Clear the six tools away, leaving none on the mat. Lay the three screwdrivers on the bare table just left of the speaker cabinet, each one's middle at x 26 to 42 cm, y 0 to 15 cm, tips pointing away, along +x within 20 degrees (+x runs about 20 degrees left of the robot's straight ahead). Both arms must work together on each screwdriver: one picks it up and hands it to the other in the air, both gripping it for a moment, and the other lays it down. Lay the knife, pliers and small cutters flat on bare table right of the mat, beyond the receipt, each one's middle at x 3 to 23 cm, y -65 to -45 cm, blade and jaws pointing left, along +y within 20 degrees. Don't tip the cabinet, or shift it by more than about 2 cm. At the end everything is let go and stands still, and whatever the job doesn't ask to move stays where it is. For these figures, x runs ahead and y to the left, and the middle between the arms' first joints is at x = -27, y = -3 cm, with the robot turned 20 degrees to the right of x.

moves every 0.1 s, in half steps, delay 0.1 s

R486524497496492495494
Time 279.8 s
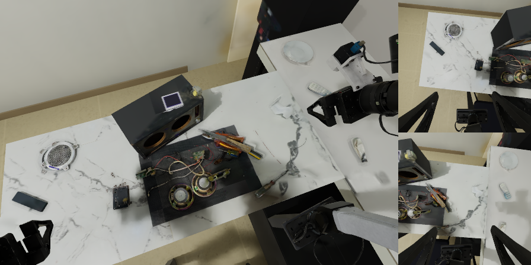C566 R577602313481587546591498541095 L415605239480589541591501542094

R471546495490486492494
R458568493486478488487
R454572493485476485490
R454574497485474485494
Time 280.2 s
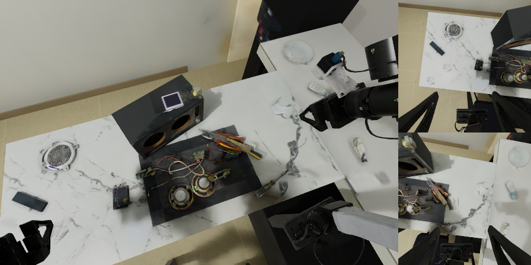C566 R572612311481591538587498549080 L415605239480589541591501542094

R455576498486474483490
R455576498486474483490
R455574495488474484494
R455574495488474484489
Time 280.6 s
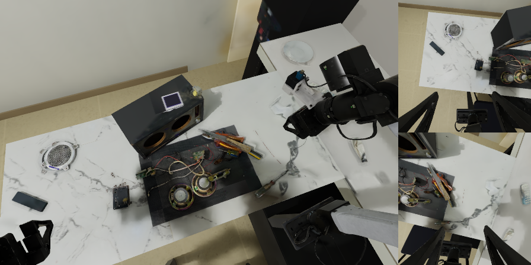C566 R564624310483595527580497560070 L415605239480589541591501542094

R455576495486472483490
R455576495486472483495
R455578495485472482490
R456578492484472484490
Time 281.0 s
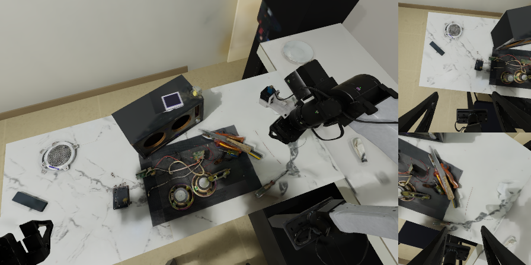C566 R555638309489598515569497572053 L415605239480589541591501542094

R456578492484472484494
R458576488485472485490
R463568489485474485491
R470558488487478486495
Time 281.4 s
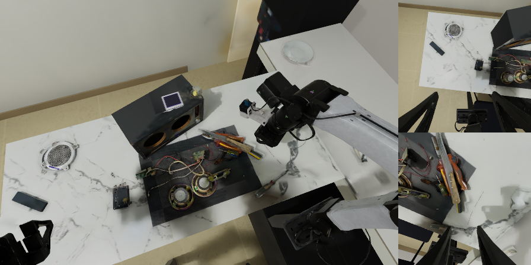C566 R548650308494600507560498580041 L415605239480589541591501542094

R478546490491482488500
R483534490491484491500
R487528490493486492495
R490524490493488492495
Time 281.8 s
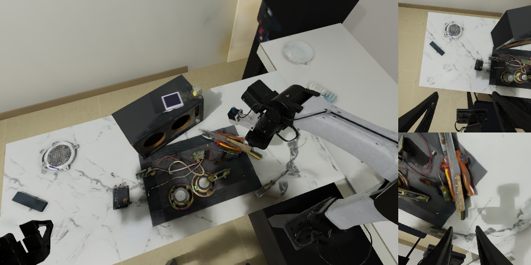C566 R545655308496600504555499584039 L415605239480589541591501542094

R491522491493488492500
R491518491492490493500
R493518492492490493500
R493516492492490493500
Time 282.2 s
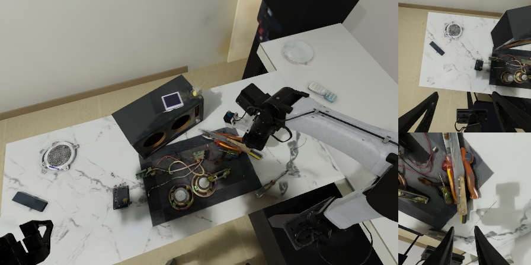C566 R544659307499600501552500585037 L415605239480589541591501542094

R490512492494490494500
R492506493496492495500
R494500494497492496500
R497496496497494496500
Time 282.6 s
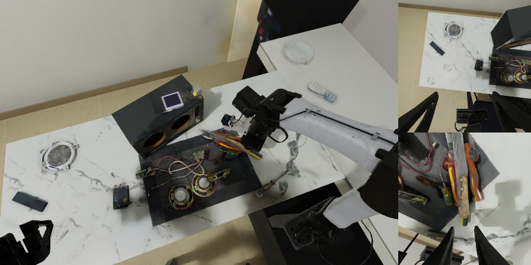C566 R543661307500600500550500586037 L415605239480589541591501542094

R497496496497494496500
R497496496497496496500
R498498495497496496500
R502498492497496496500
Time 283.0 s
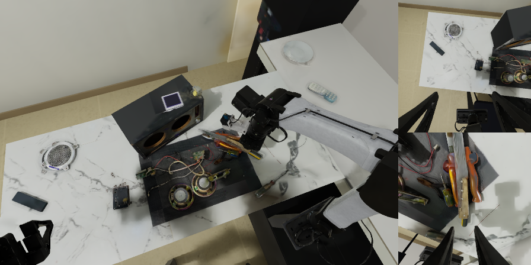C566 R542660307499600500549500587037 L415605239480589541591501542094

R505500491
R506500494
R504500497
hold
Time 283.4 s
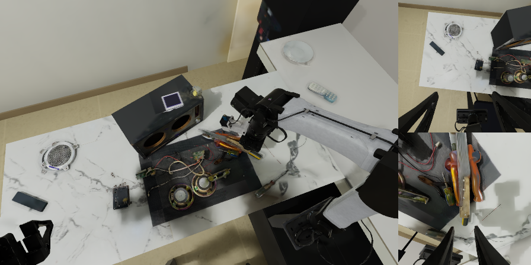C566 R543660306501600499548500588037 L415605239480589541591501542094

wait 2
R500520500
R501542503500504500500
R503566504
R504584500
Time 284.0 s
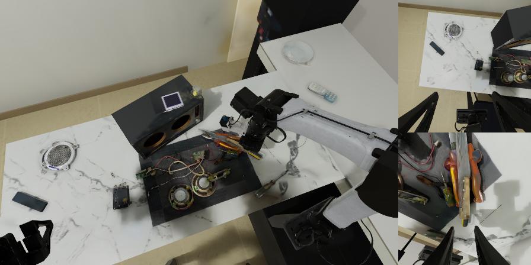C566 R543664306501600499548500588037 L415605239480589541591501542094

R501574503
R498556508503504504500
R494532510504504505500
R498522508504504505500
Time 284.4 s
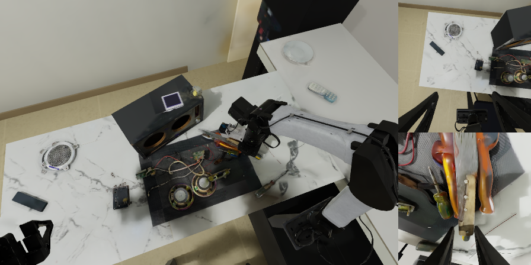C566 R543673306502600498548501588037 L415605239480589541591501542094

R501516503
R504514500
R505512498
R505512498
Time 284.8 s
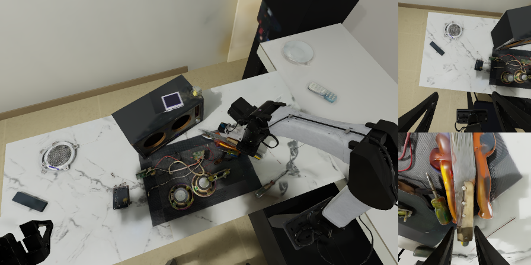C566 R542674307501600499548500588037 L415605239480589541591501542094

R506512497498504499463
R509512496498504499463
R506510497498504499476
R507510495498504499476
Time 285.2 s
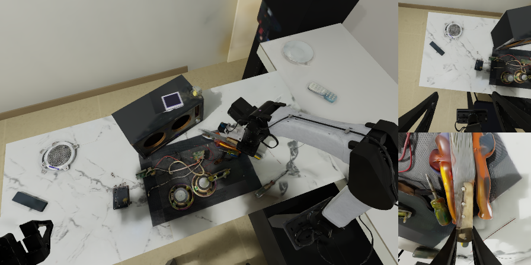C566 R542674307500600500548500588025 L415605239480589541591501542094

R506508494498502499476
R506484494
R506458494
R510422503498496499490
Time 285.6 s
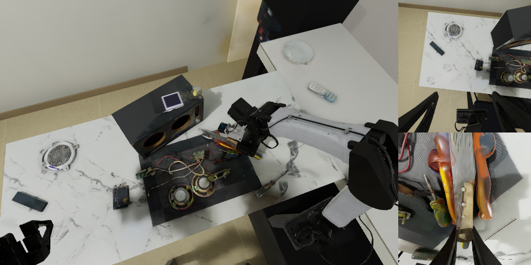C566 R542674307501600499548500587025 L415605239480589541591501542094

R511388513501492498490
R515398538508476502490
R526422551511462504490
R535454556512452502490
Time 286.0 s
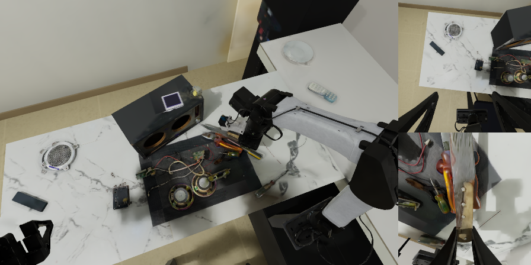C566 R545664313501600500541499591025 L415605239480589541591501542094

R536468563515446502490
R526470572517440503490
R518472579519438504490
R516476587520438504490
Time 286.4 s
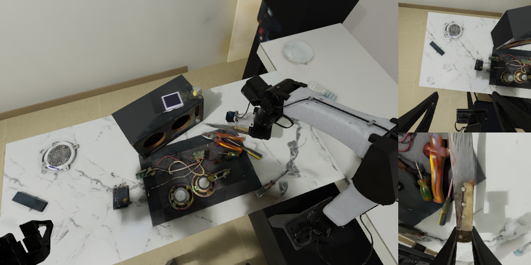C566 R551662320500600505521495598025 L415605239480589541591501542094

R516486587519438504490
R517490592519438504490
R515490600519440504490
R506488579516452504490
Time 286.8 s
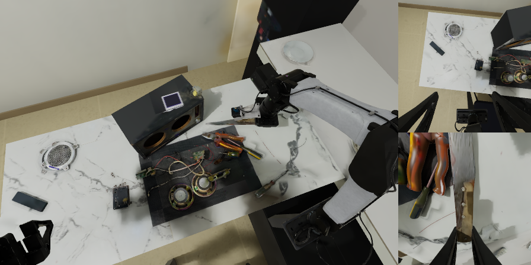C566 R556662333498599511495489599025 L415605239480589541591501542094

R502488579515454506490
R501490581515456506490
R499490584514458508490
R503494589514460508490
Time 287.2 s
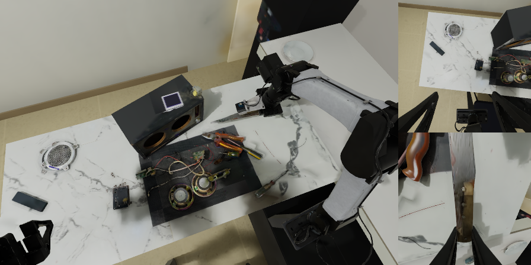C566 R558664345496599516476484596025 L415605239480589541591501542094

R505496590514460508490
R502494595516458509490
R496492569511468509490
R497492567512468507490
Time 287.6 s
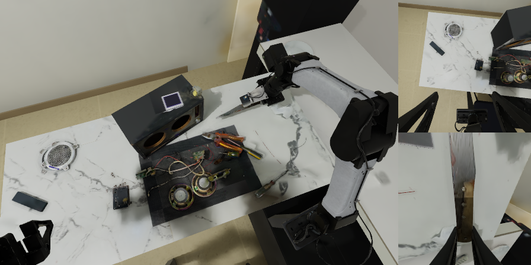C566 R562666358492598520462479590025 L415605239480589541591501542094

R499492572512466507490
R502494588512462507490
R501496564508470507490
R507510554504472505490
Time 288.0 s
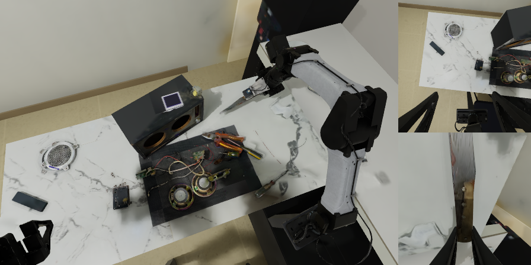C566 R564667372488596525450473582025 L415605239480589541591501542094

R502516545502472505490
R499518552502472505490
R493512533502478505490
R497516510495486504490
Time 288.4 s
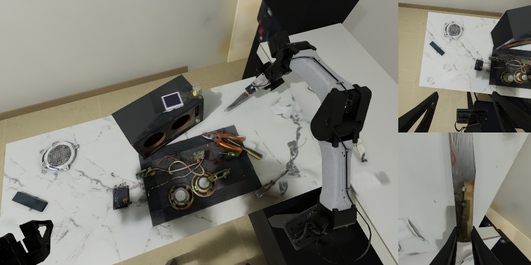C566 R565672379486596524442472576025 L415605239480589541591501542094

R494516494494490503490
R491516500495494504490
R491518500497494505490
R490516501497496505490
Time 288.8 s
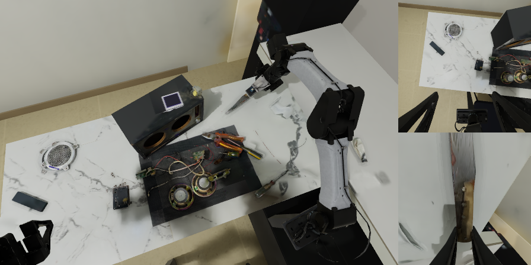C566 R565676378486597521440475576025 L415605239480589541591501542094

R491506504499496506490
R491508504499496506490
R491510504501496507490
R493510505502498505490
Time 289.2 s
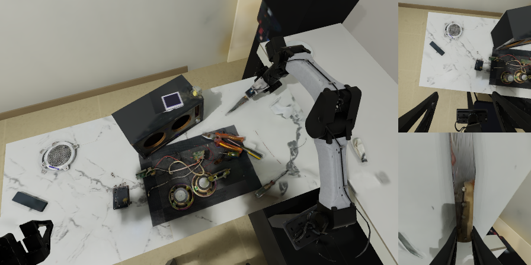C566 R565678378485597520440475576025 L415605239480589541591501542094

R494514503
R496512503
R499510502
R502504505
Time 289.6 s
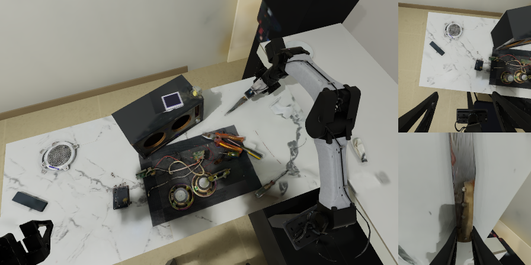C566 R564679378483597520440474576025 L415605239480589541591501542094

R503504502
R503504502
R503504502
R503504502
R503504502
R503504502
R503504502
R503504502
R502504501
R502504501
R502504501
R502504501
R502504501
R502504501
R500502500500498500520
R500502500500498500520
R500476500503500499518
R508454490501502498500
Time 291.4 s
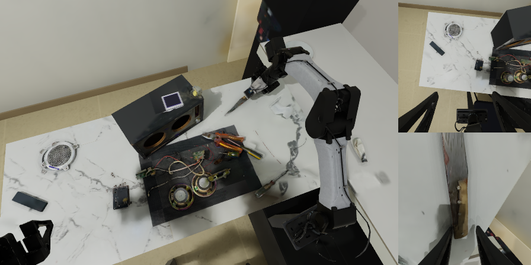C566 R563678380481596523440471574043 L415605239480589541591501542094

R498428474501510498500
R488404456500518500500
R468402434496528503500
R450402426497536505500
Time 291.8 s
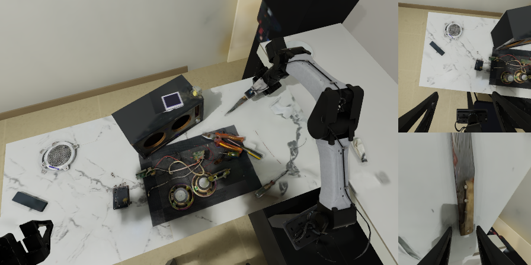C566 R564676375486597521444475579044 L415605239480589541591501542094

R443416434498534508500
R441430433496538507500
R447440434495542509500
R457442442496540507500
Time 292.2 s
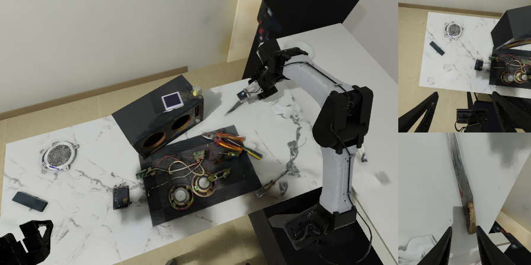C566 R556671364489598517456480587044 L415605239480589541591501542094

R450436438498542508500
R446432436497544510500
R453434437497540510500
R449438435497542510500
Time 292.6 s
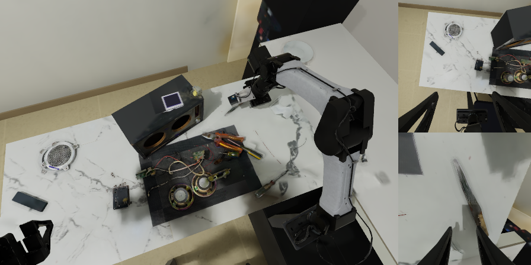C566 R548669353491599515473483595044 L415605239480589541591501542094

R451444427493544508500
R456448432493542508500
R451452427493542508510
R451454423492544510510
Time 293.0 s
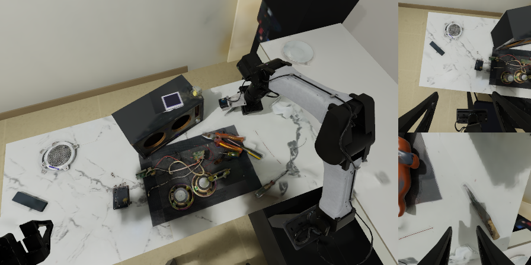C566 R542668345493599512487487598048 L415605239480589541591501542094

R459456429493542508505
R453458428492542510508
R451460427492546510508
R457462430492542510505
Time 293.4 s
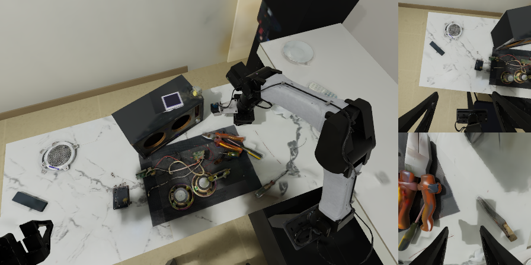C566 R534669333495600507507493600061 L415605239480589541591501542094

R457462433495540509509
R461460442495536509509
R465460448497534510505
R467458456497530510500
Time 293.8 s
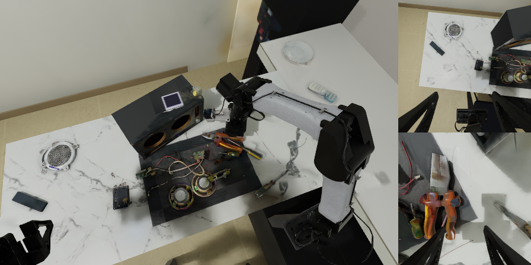C566 R529670326496600504519496598070 L415605239480589541591501542094

R473458462497524510500
R475456468499520511500
R478456469499518511500
R479458468499516511500
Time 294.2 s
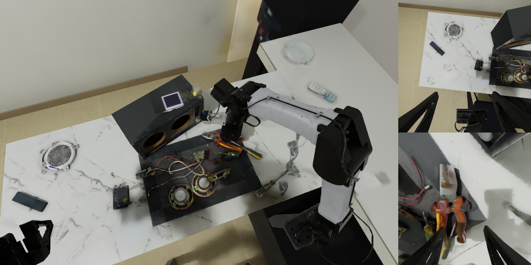C566 R527671322497600503528498596070 L415605239480589541591501542094

R477456471499514511500
R475456470499512511500
R476456473499512513500
R479456477500508512500
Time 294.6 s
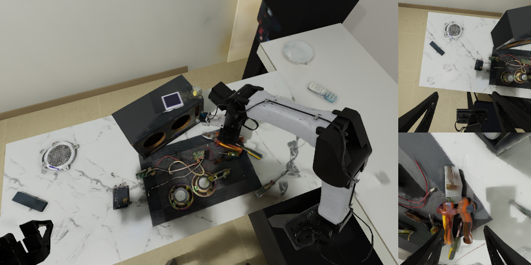C566 R526672319497600502533499594070 L415605239480589541591501542094

R483454481500506512500
R482452488502504513500
R483452489502504513500
R483454489502504513500
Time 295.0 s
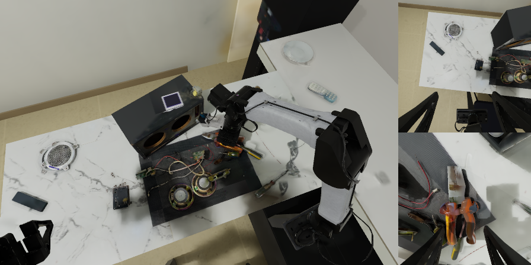C566 R526672319497600502534499594070 L415605239480589541591501542094

R483454489502504513500
R485458490501502510500
R490474490499500506500
R497492494
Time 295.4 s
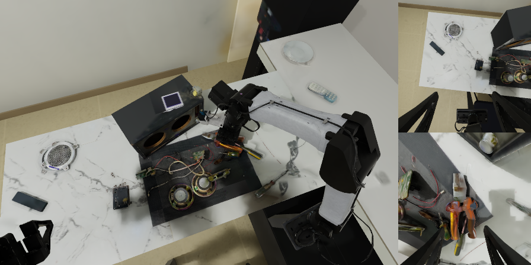C566 R524666317492600503535500594070 L415605239480589541591501542094

hold
hold
R497500505
R497500505
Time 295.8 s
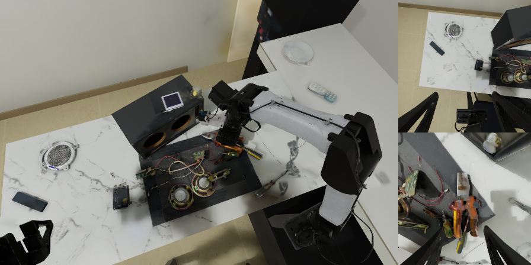C566 R524665317492600502535501593070 L415605239480589541591501542094

R498502503
R501506503
R502506501
R502506501
R502506501
R502506501
R502504501
R502504501
R502504501
R502504501
R502504501
R502504501
R500524500500496500500
R498544499500492500500
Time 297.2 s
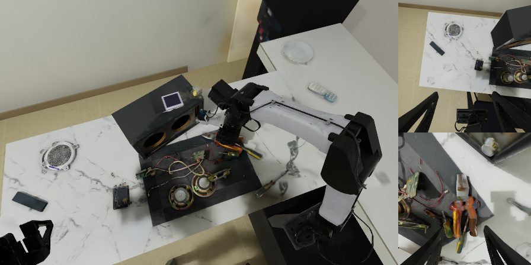C566 R523666317491600503535500594070 L415605239480589541591501542094

R499568497500492500500
R502582497498492499500
R500570500
R495550504
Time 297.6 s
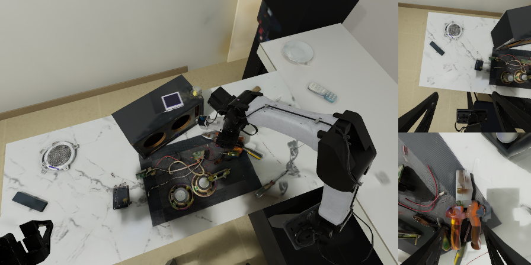C566 R524677316493600501533501594070 L415605239480589541591501542094

R493530505
R495522502
R499518497
R503516495
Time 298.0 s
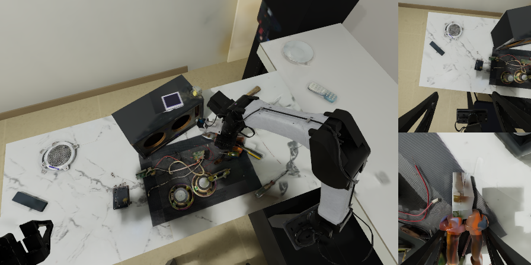C566 R523679318491600503532500595070 L415605239480589541591501542094

R503510495
R503508495
R504508493498498499460
R504508493498498499460
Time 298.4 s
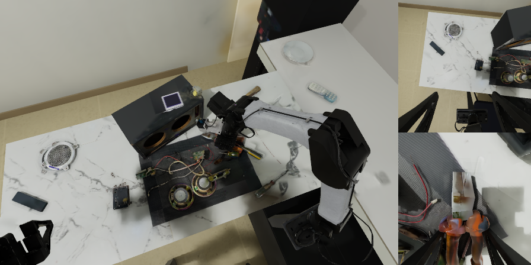C566 R523679317491600502532501595059 L415605239480589541591501542094

R505508496499500497460
R505508496499500497460
R506508497499500497460
R506486497
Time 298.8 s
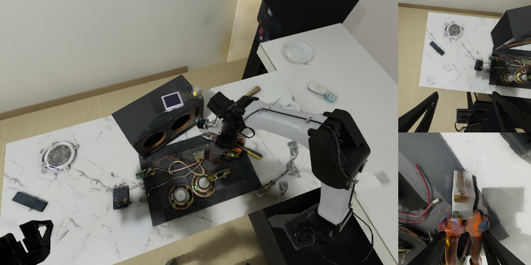C566 R523679317491600502532501595059 L415605239480589541591501542094

R506464497
R509426500499496497490
R511388504501492498490
R519388520503478502490
